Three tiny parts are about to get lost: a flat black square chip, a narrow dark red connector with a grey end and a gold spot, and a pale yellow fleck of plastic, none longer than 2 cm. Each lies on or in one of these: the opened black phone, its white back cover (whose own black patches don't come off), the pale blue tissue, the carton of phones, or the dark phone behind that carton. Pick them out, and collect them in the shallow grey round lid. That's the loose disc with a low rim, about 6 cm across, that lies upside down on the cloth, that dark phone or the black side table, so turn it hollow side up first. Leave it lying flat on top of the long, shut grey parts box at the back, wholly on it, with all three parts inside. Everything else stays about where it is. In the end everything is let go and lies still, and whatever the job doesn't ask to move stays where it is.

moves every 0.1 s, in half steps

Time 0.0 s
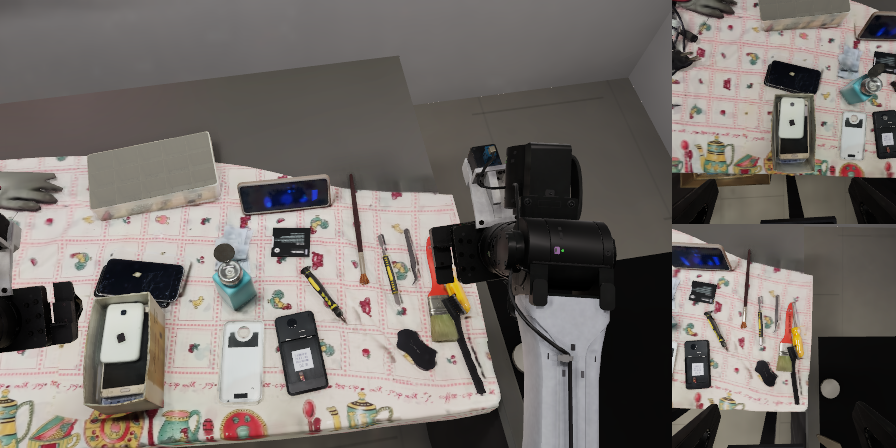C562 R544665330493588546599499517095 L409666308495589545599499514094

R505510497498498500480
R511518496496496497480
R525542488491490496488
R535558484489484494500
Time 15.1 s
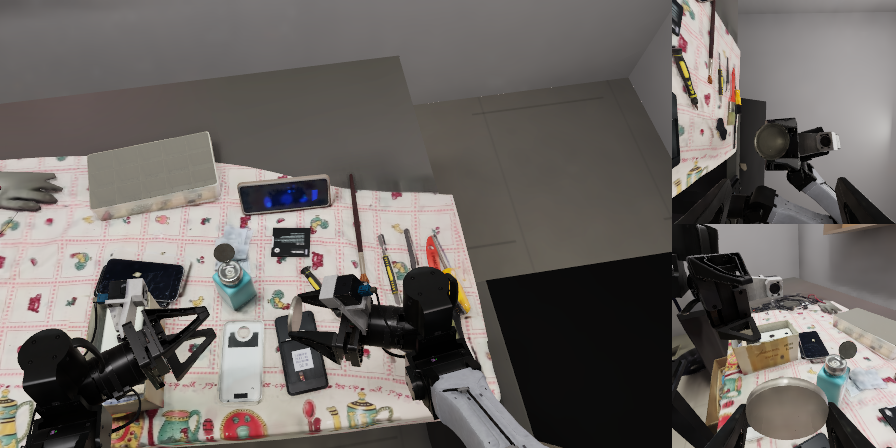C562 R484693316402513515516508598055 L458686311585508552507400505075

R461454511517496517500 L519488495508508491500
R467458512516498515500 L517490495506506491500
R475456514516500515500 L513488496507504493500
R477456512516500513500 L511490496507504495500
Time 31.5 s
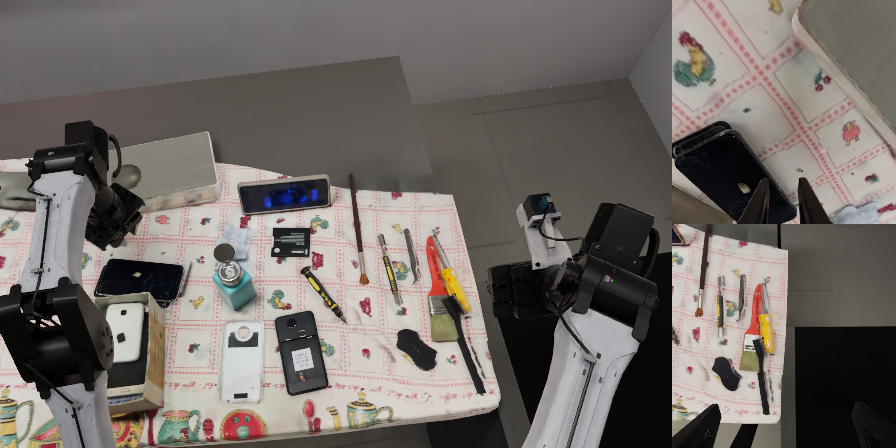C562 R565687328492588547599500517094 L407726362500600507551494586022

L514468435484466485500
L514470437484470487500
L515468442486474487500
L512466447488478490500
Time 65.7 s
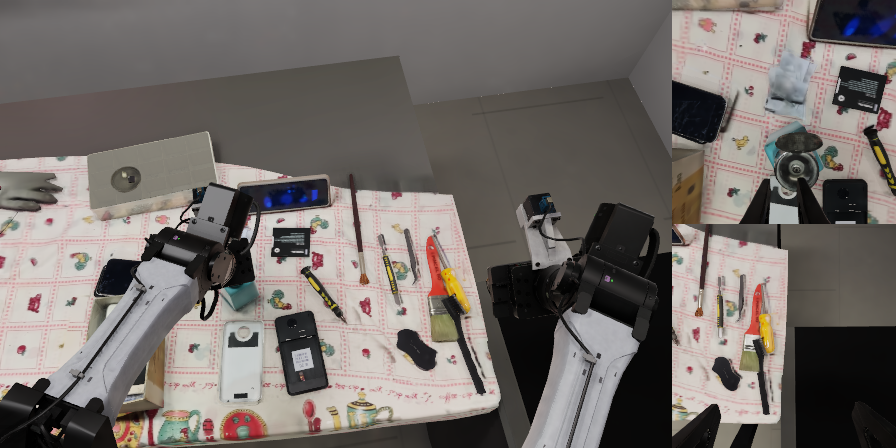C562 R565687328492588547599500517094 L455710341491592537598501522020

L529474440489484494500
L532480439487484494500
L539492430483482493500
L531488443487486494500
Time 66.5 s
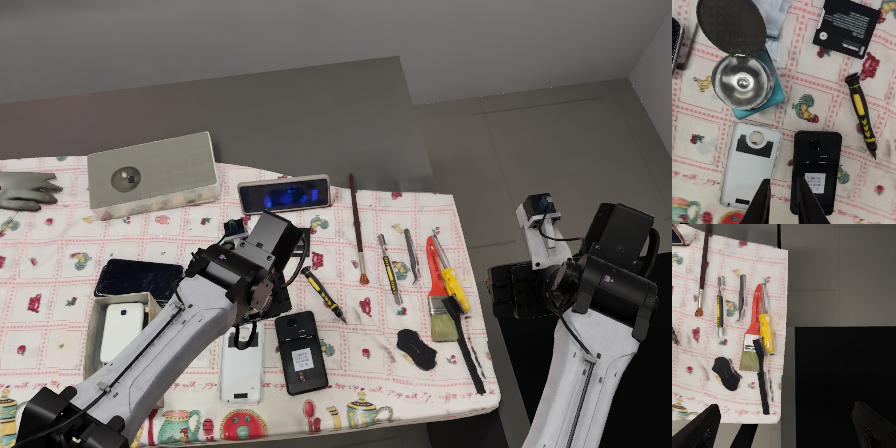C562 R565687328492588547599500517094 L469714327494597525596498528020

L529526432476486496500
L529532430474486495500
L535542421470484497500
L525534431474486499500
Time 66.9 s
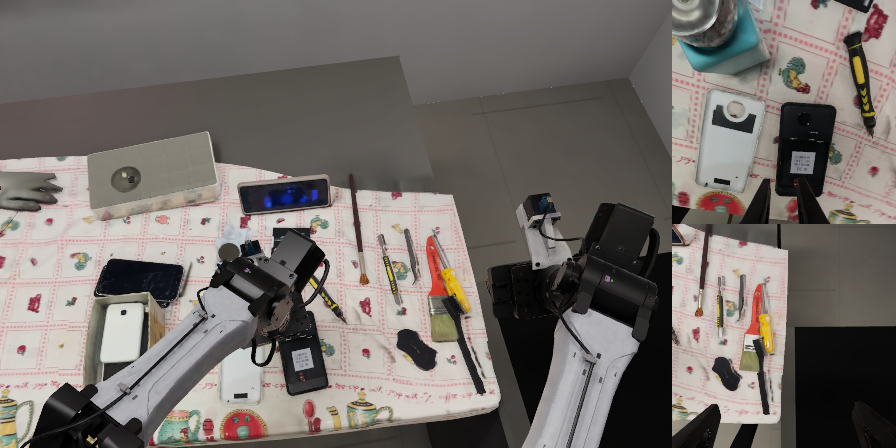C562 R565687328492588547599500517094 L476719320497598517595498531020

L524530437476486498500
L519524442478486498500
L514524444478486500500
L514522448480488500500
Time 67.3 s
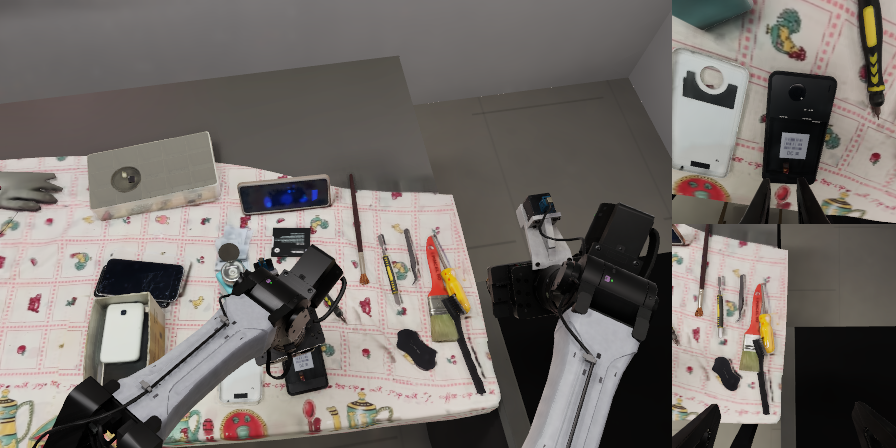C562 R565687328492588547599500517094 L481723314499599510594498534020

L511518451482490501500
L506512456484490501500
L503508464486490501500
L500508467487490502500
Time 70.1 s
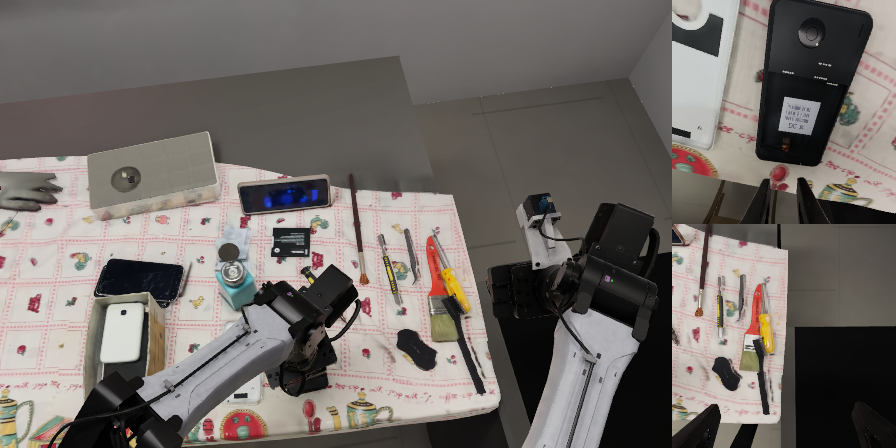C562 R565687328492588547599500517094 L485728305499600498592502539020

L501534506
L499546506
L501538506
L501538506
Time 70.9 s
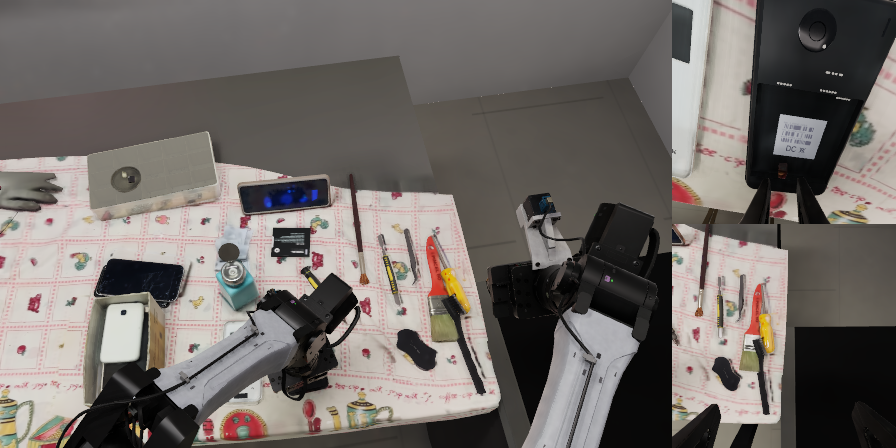C562 R565687328492588547599500517094 L485735306500600499592501539020

L499526504
L497528504
L496530501
L496528501
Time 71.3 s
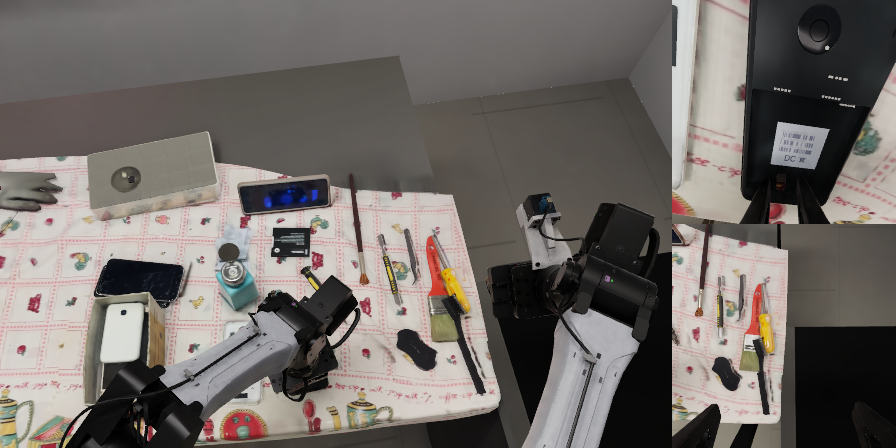C562 R565687328492588547599500517094 L486737306500600500592500539020

L498522502
L496520501
L496520501
L496520501
L496520501
L496520499
L496520499
L496520499
L494520499
L496520499
L496520499
L494520499
L494520499
L496514499
L496510499
L496510499498502502480
L496510499498502502480
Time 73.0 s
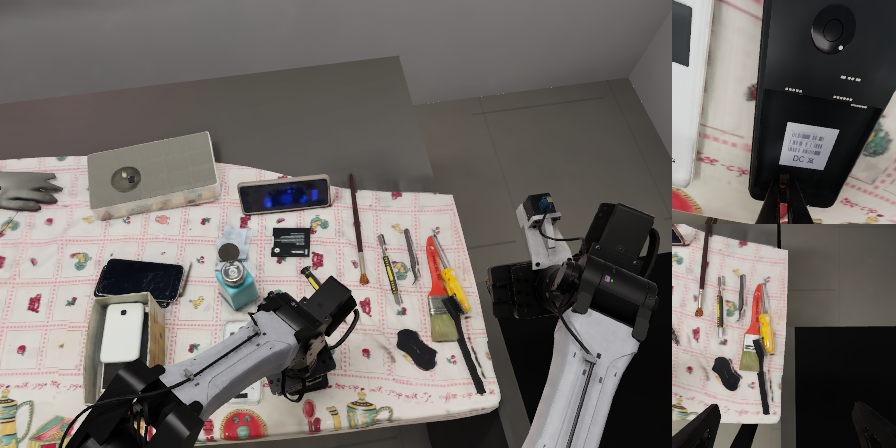C562 R565687328492588547599500517094 L484737305498600499592503539005

L503510505500502500494
L507510505
L507510505
L507510505
L509494506
L511478506
L511442508
L513406508
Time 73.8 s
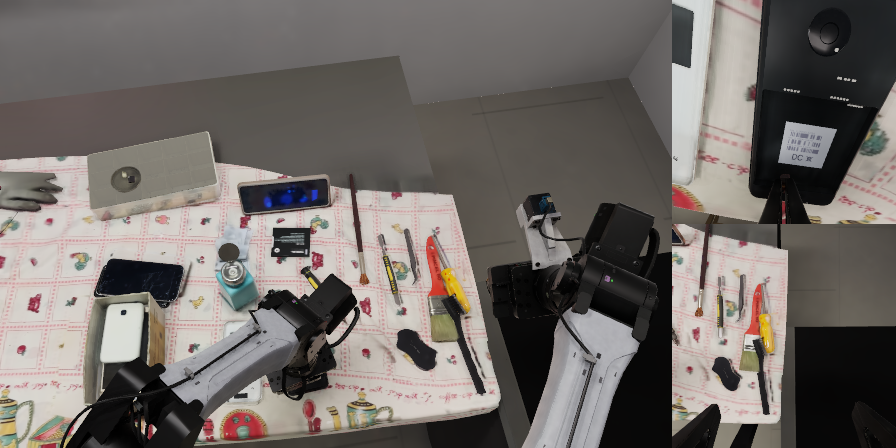C562 R565687328492588547599500517094 L485735306498600498592503539004

L509412506
L503434496
L496454489
L499460492
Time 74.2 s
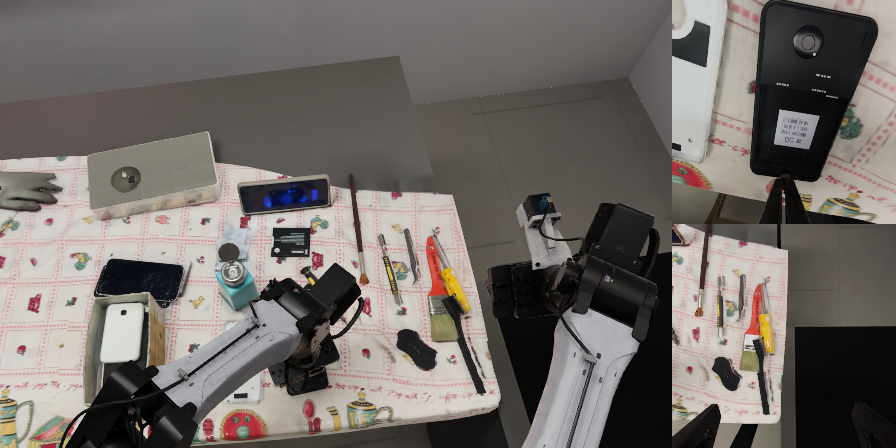C562 R565687328492588547599500517094 L485731306497600497592504539004

L503460496503502494497
L504460501505500495497
L506462501505500495497
L506472503505500495497
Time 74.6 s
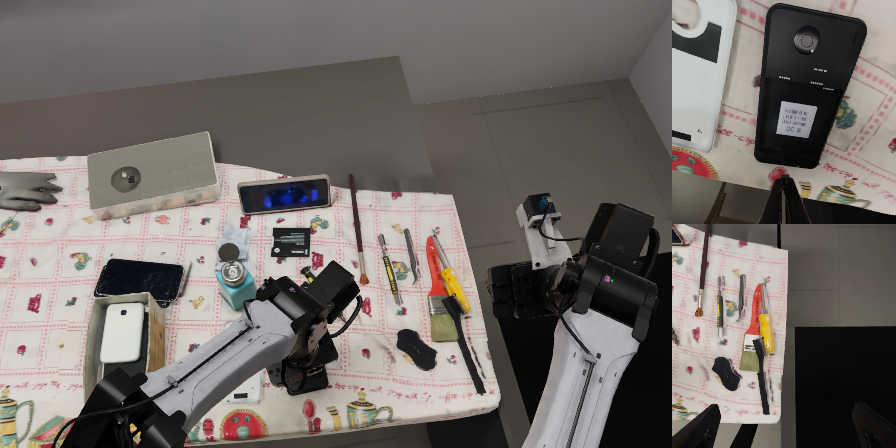C562 R565687328492588547599500517094 L485727306498600499592502539004

L504488503
hold
L500504498
L502504500
L500504500
L500504500
L500504500
L500504500
L500504500
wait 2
L495494505
L490484510502502502497
L478458522506504503497
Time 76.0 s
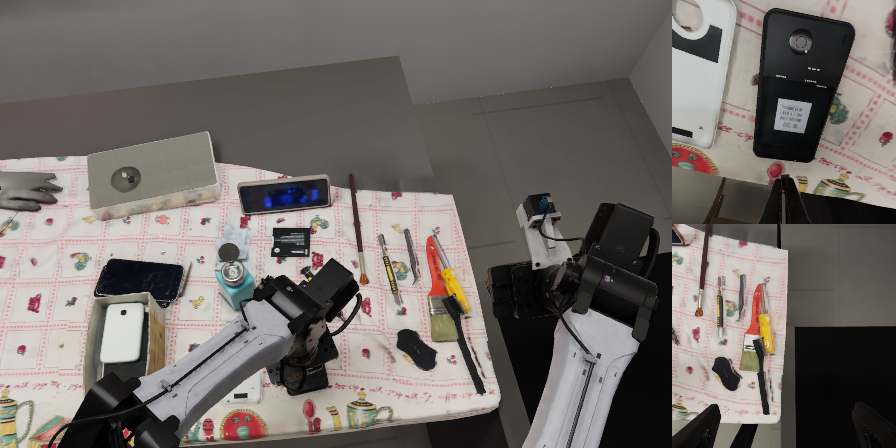C562 R565687328492588547599500517094 L485725307499600499592501538004

L463430536511504504497
L445400553517504505497
L435380557521506508497
L428372560523508510497
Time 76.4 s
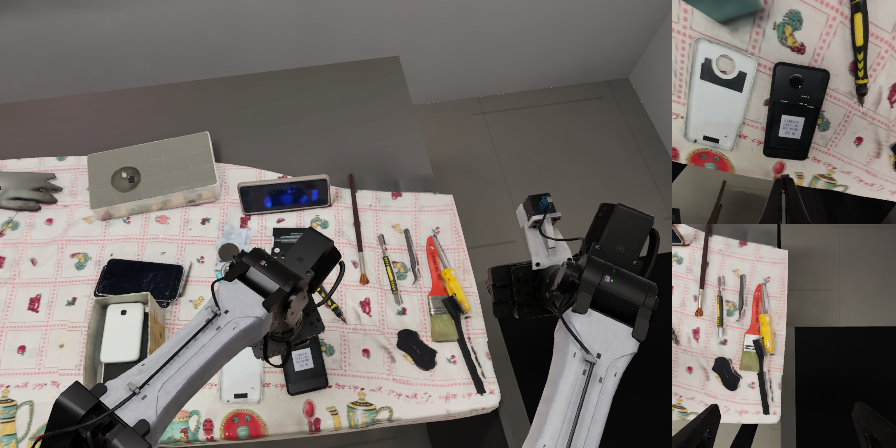C562 R565687328492588547599500517094 L480712315500600507592497538004

L423374555520510514497
L414396555517510515497
L408412558517510517497
L408444558515510517497
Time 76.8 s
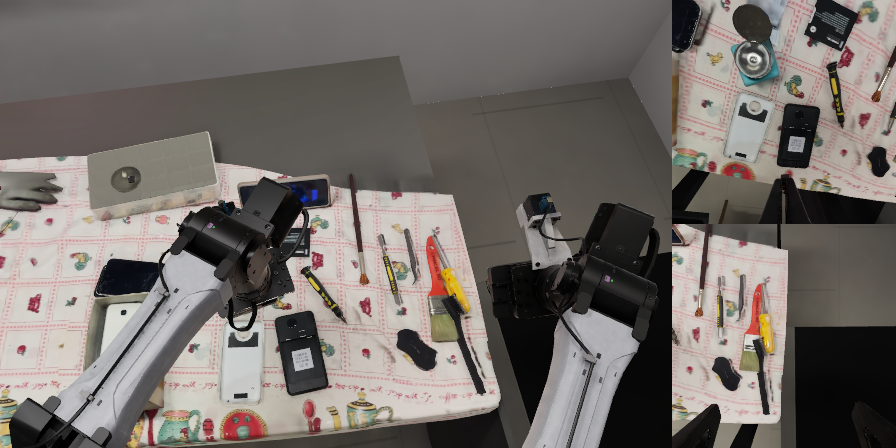C562 R565687328492588547599500517094 L469695326498598518593495536004

L411466561514510515497
L422482561512512514497
L427490566512512512497
L430494572514512511497
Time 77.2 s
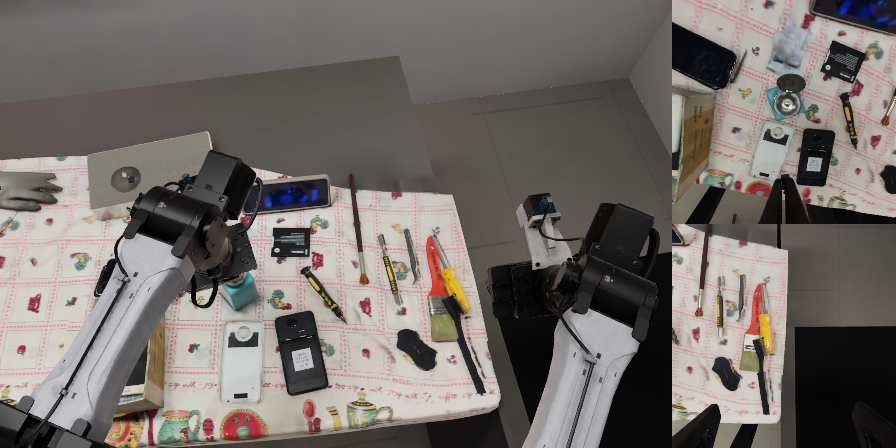C562 R565687328492588547599500517094 L457691333495597523594497534004

L431502579514510511497
L452504564513508508497
L453502567515508509497
L448498572517508509497
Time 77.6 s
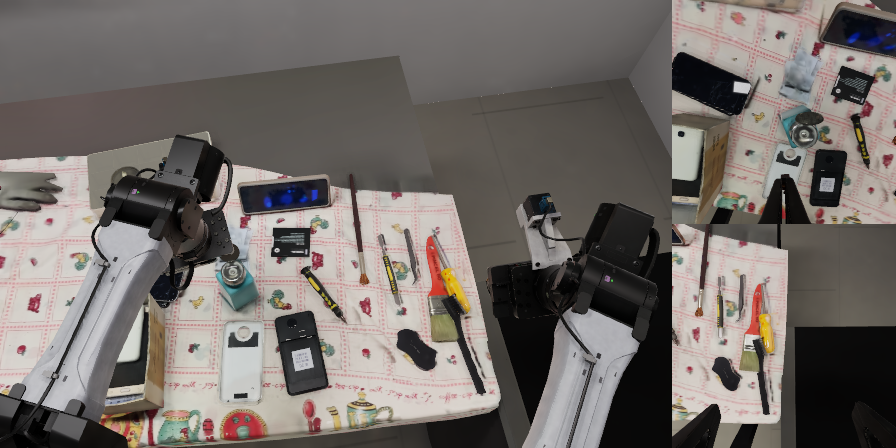C562 R565687328492588547599500517094 L449692341493596527595498531004

L436496584519508508497
L446498569515506507497
L448500570515506507497
L450498572515508507497
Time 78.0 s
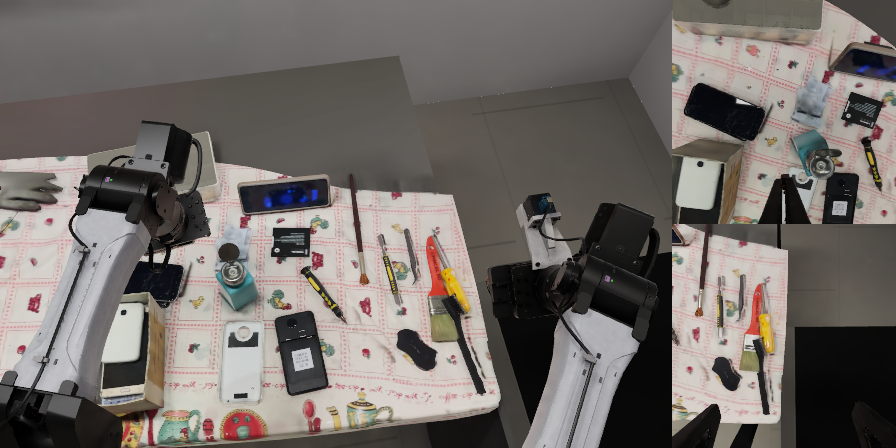C562 R565687328492588547599500517094 L440692349492594532595499530004

L440496584517508507497
L451498568515506505497
L451500568515506505497
L452500571515508505497
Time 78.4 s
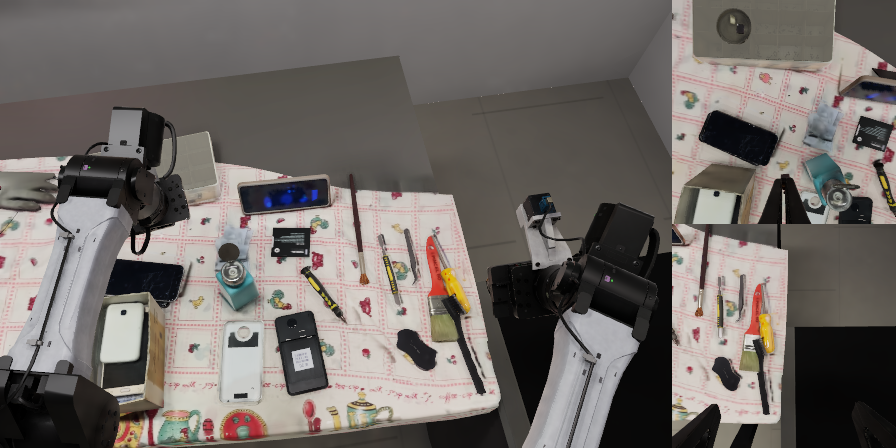C562 R565687328492588547599500517094 L432692357490592537596499529004

L442498585517510505497
L451502568515506505497
L449506566515506505497
L450508570516508503497
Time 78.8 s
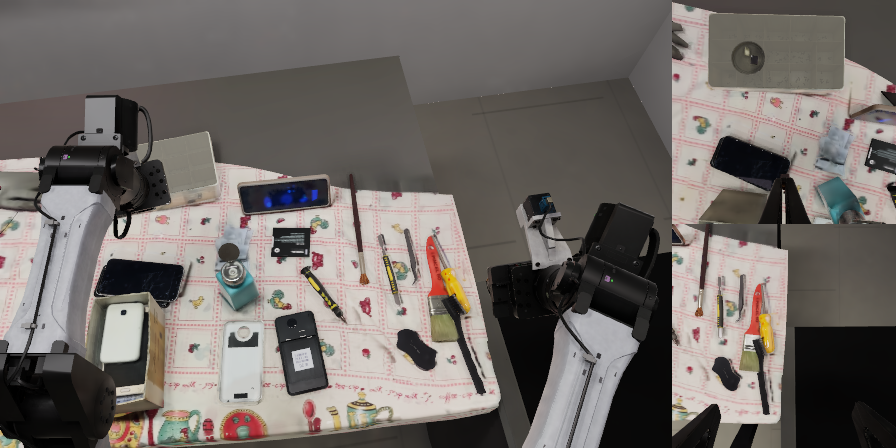C562 R565687328492588547599500517094 L423692365489590541596500527004

L444510581518510503497
L433524585519508506497
L436536582519508506497
L443538579521508506497
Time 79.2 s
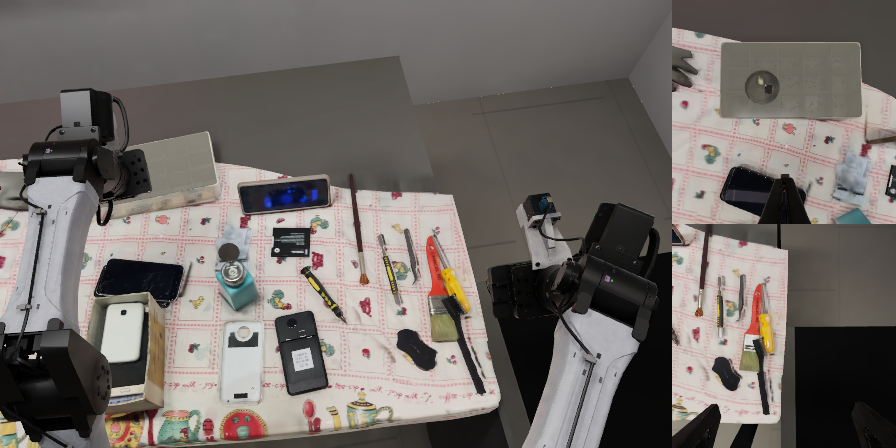C562 R565687328492588547599500517094 L414697374488588546597500526004

L449544580521510506497
L447554578521508506497
L450562572519508506497
L461556558516508503497
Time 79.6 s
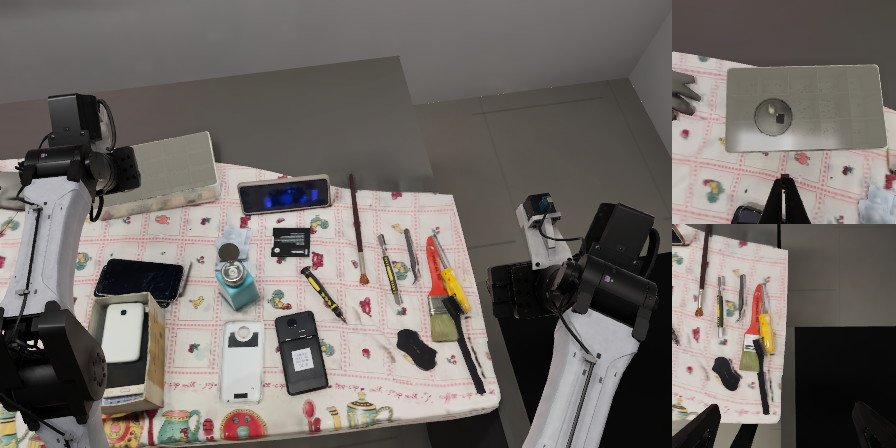C562 R565687328492588547599500517094 L406704382487584552597500523004

L468546553516506503497
L472536550516506503497
L473532548515506505497
L474536542511506504497
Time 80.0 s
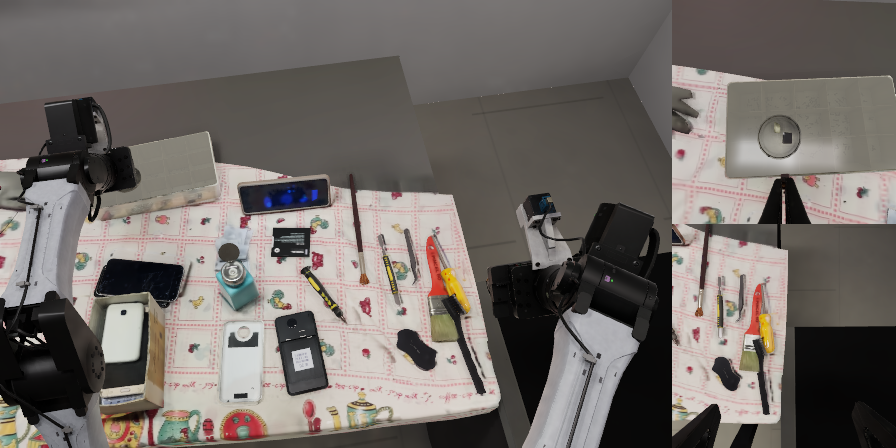C562 R565687328492588547599500517094 L403708387487581557598500522004

L475538536509504504497
L478534532508504501497
L480530529510504502497
L481526527508502501497
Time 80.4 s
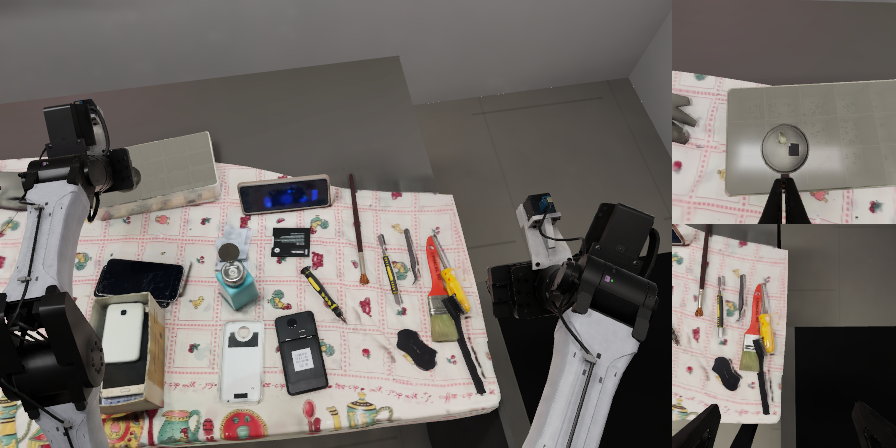C562 R565687328492588547599500517094 L401711389487580558598500521004

L481526527510502502497
L481526527508502501497
L483524525508502501497
L486522520506502501497
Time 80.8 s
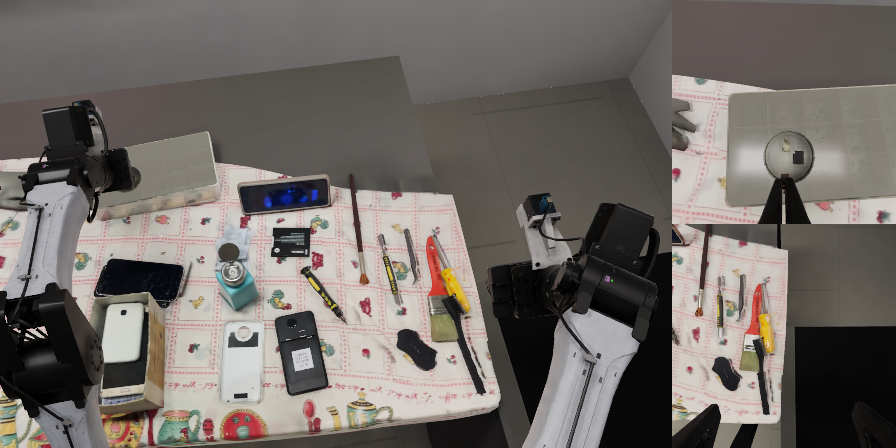C562 R565687328492588547599500517094 L400713390487579559598500521004

L488516518506502501497
L491514517
L491514517
L491516517
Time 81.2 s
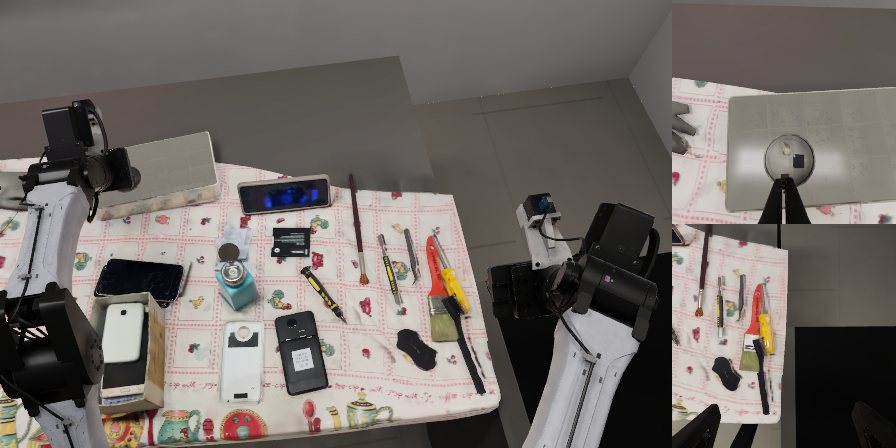C562 R565687328492588547599500517094 L399713391487579561598500520004

L492516513
L492510509
L497502504
hold
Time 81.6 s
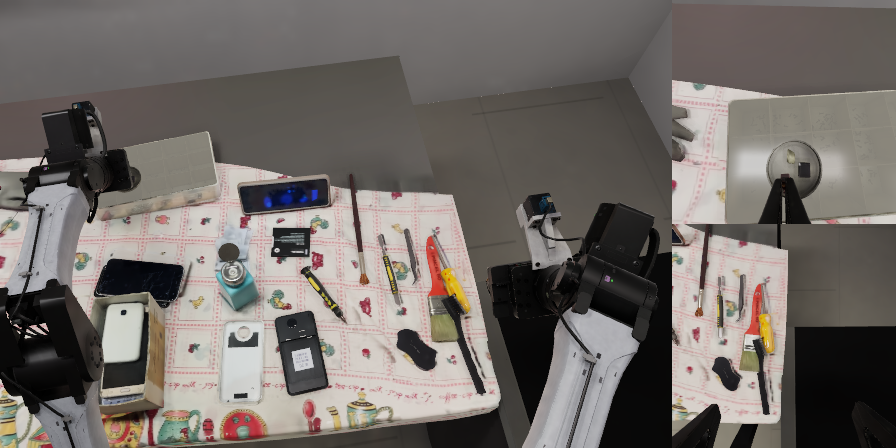C562 R565687328492588547599500517094 L398715393487578561598500520004

hold
hold
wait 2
L500516498
L500534500
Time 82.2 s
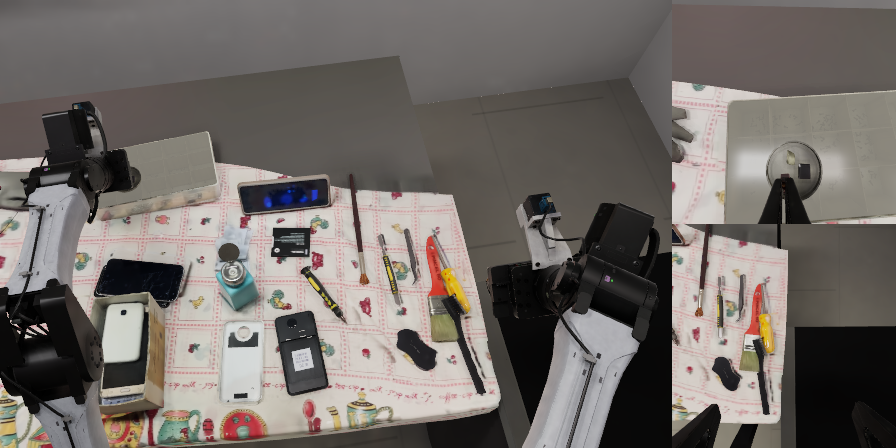C562 R565687328492588547599500517094 L398716392488578561598500520004

L500538502
L499534506
L498524510
L499522508
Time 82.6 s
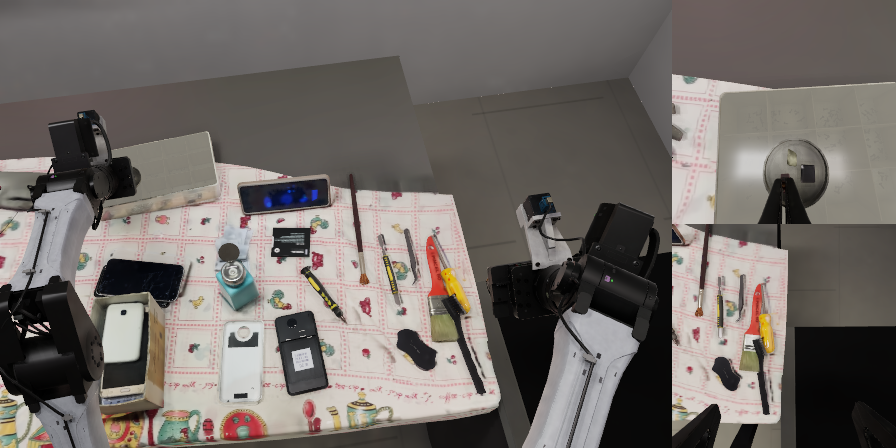C562 R565687328492588547599500517094 L398721392488578561598500520004

L499518506
L499516504
L499512504
L500512502
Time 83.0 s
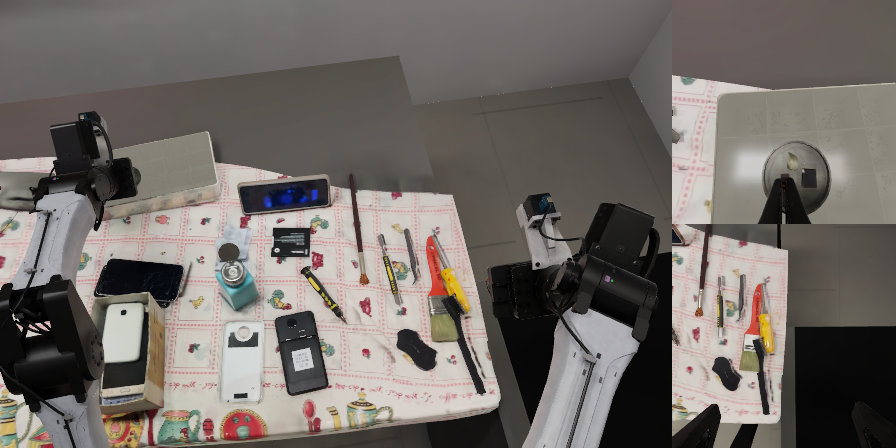C562 R565687328492588547599500517094 L398722393487577562598500520004

L500512502
L500512502
L500510500498500500514
L500508500498500500510
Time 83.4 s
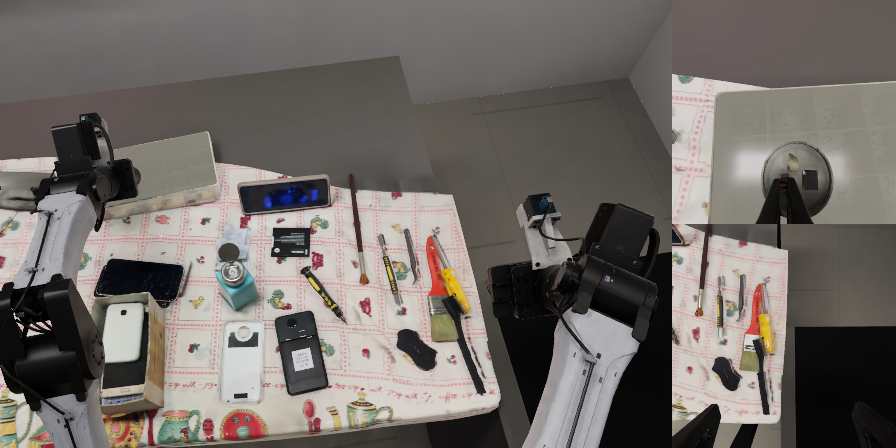C562 R565687328492588547599500517094 L398723393488578562598500520010

L500502500500500500507
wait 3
L500486500
L500474500
L500456498
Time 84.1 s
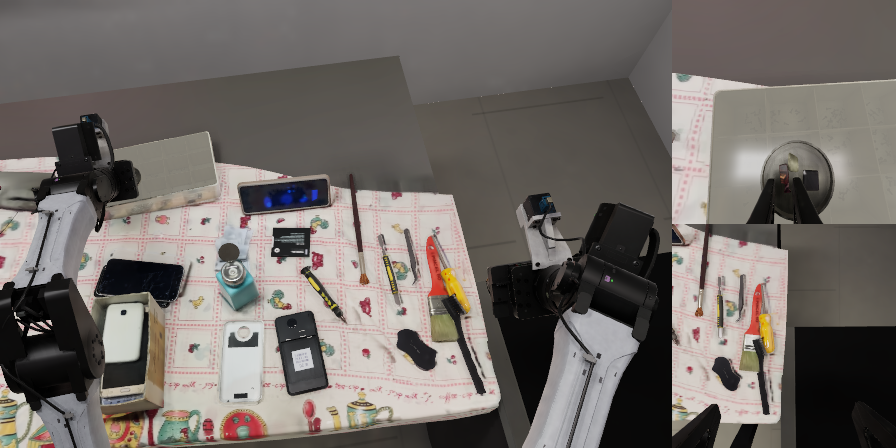C562 R565687328492588547599500517094 L398723393488578561598500520014

L500436498
L500432498
L501434494
L504432480500500500540
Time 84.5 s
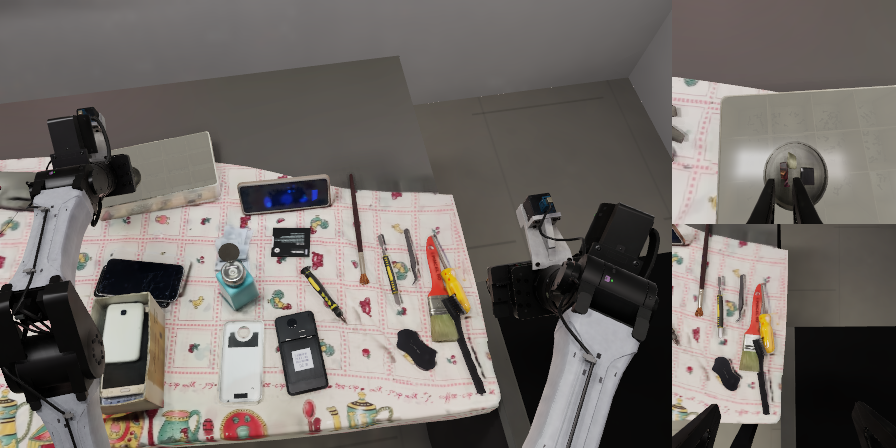C562 R565687328492588547599500517094 L398720393488579560598500520023

L505416472502500500540
L506392458506500501540
L508370447510500502540
L511364429510500502532
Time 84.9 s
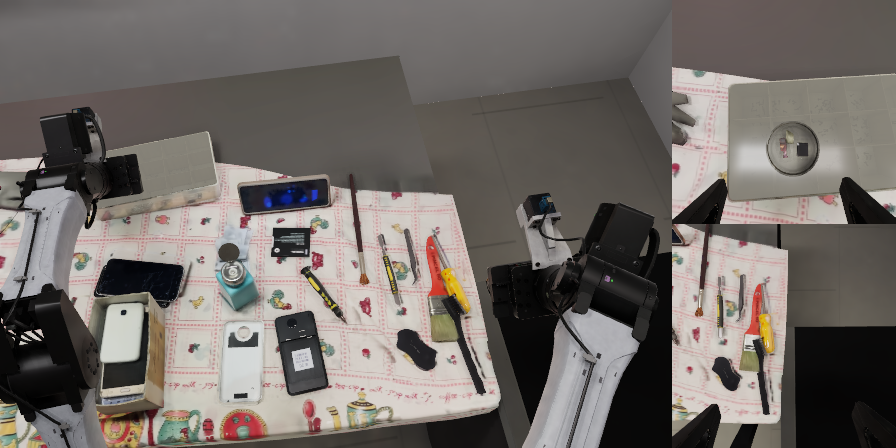C562 R565687328492588547599500517094 L399712387488580559598500519087

L511368419508500501513
L507406438
L503442460
L500470480
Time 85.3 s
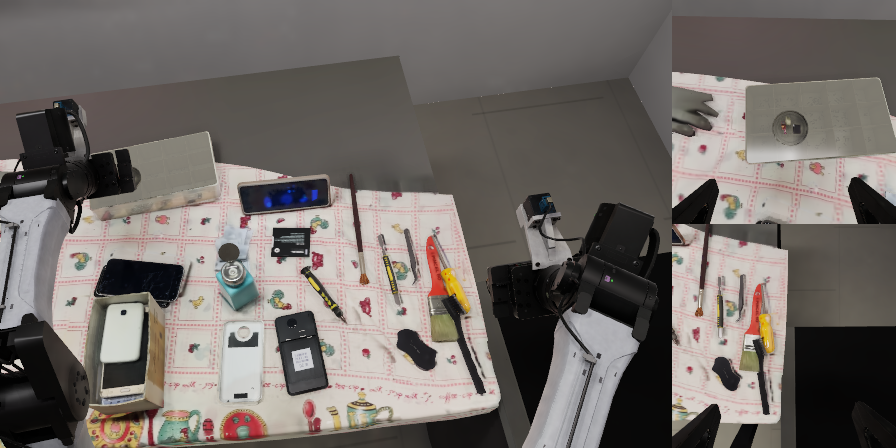C562 R565687328492588547599500517094 L400700380488577562598500519094

L501486482
L501482484
L501480486
L500478488
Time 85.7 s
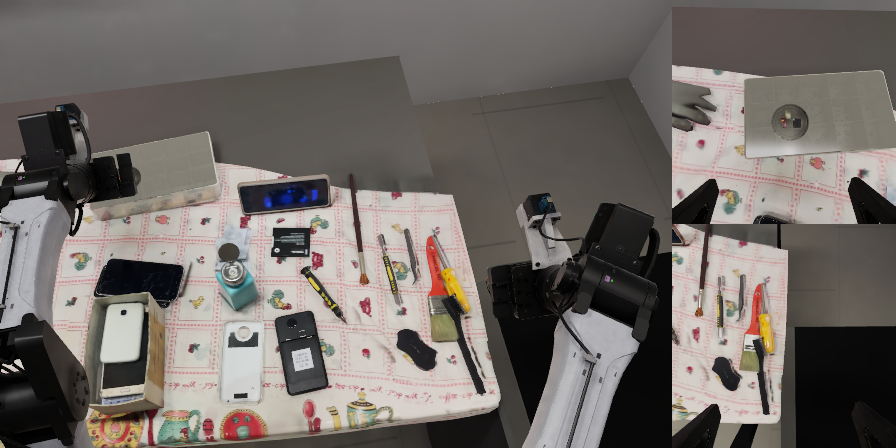C562 R565687328492588547599500517094 L401701379488579560598500519094

L499474492
L499476496
L498484500
L500496502
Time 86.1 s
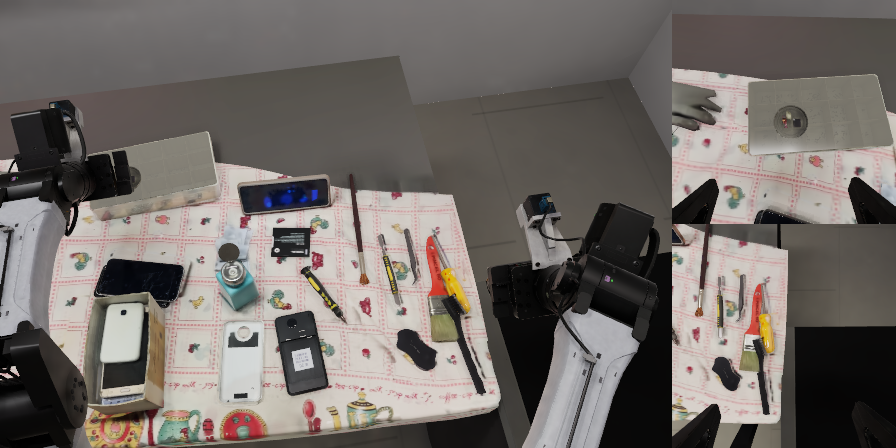C562 R565687328492588547599500517094 L400697378488578562598500520094

L500504502
L500506502
L500506502
L500504502
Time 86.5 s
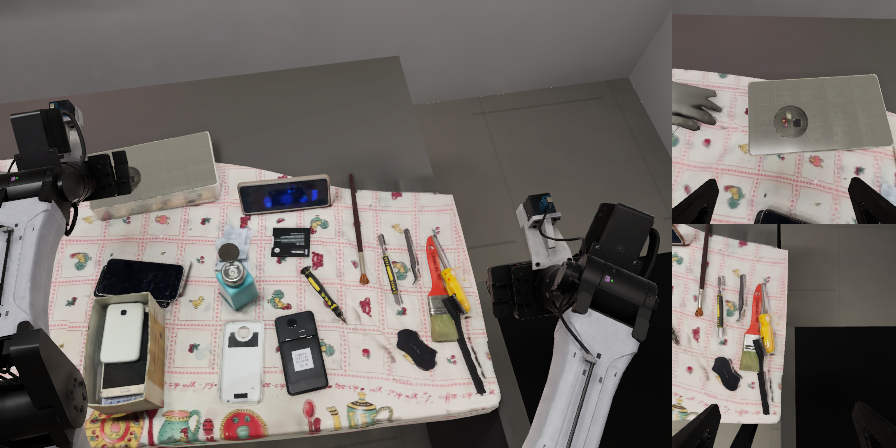C562 R565687328492588547599500517094 L400697378488578562598500520094

L500504502
L500504502
L500506502
L500504502
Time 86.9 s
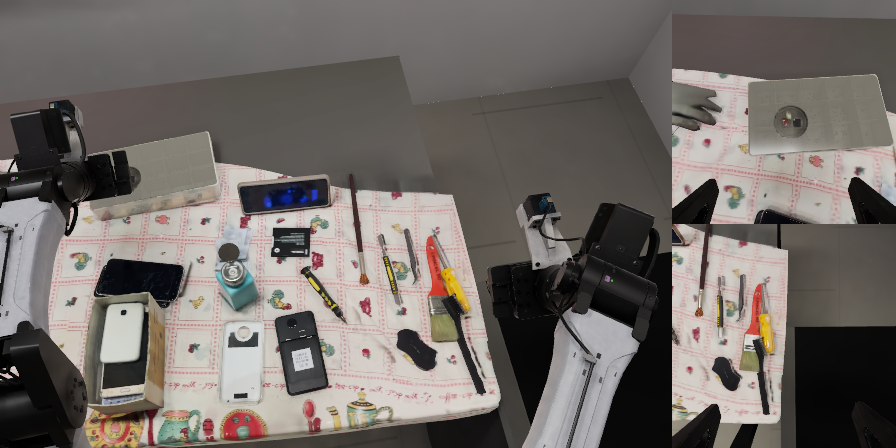C562 R565687328492588547599500517094 L400697378488578562598500520094

L500504502
L500504502
L500504502
L500504502
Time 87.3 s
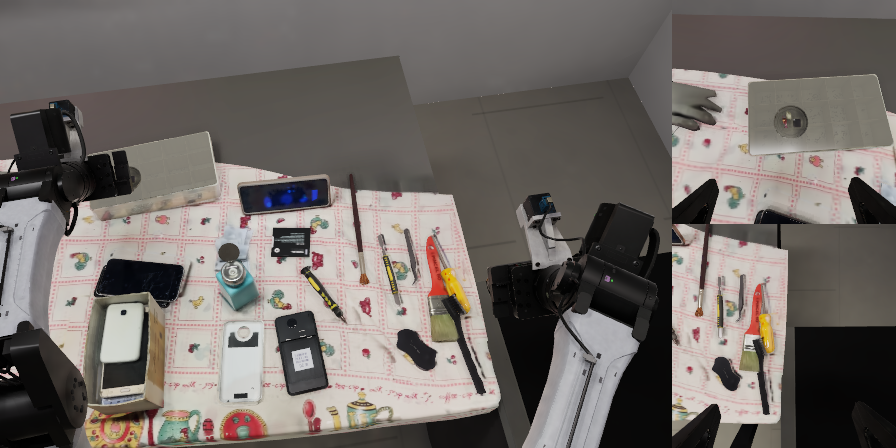C562 R565687328492588547599500517094 L400697378488578562598500520094

L500504502
L500504502
L500504502
L500504502
done
